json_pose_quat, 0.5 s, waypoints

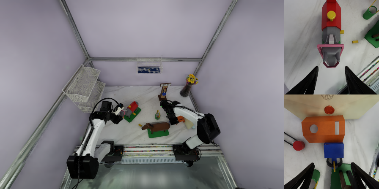R 238 -229 94, 9 -33 -94, -98 -21 -2, 85. L 230 246 165, 39 -31 -86, -63 -78 0, 64. Camera -125 63 892, 63 -2 -77, -1 -100 1
{"right": {"position": [0.238, -0.229, 0.094], "rotation": [0.101, 0.764, -0.621, 0.141], "gripper": 0.085}, "left": {"position": [0.230, 0.246, 0.165], "rotation": [0.086, 0.911, -0.320, 0.247], "gripper": 0.064}}

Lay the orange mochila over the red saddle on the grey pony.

{"right": {"position": [0.236, -0.236, 0.097], "rotation": [0.120, 0.764, -0.615, 0.154], "gripper": 0.086}, "left": {"position": [0.230, 0.246, 0.164], "rotation": [0.086, 0.911, -0.320, 0.246]}}
